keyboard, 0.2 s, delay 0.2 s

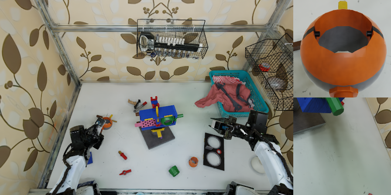R 301 702 414, -68 43 59, 28 -60 75, 31. L -258 797 420, 17 62 77, 88 26 -40, 10. Camera 893, -1 78 63, 100 2 0

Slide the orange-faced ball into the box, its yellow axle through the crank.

R> a8 f5 w6 i7 q5 l1 L> d12 r6 s3 i9 e9 j5 x10
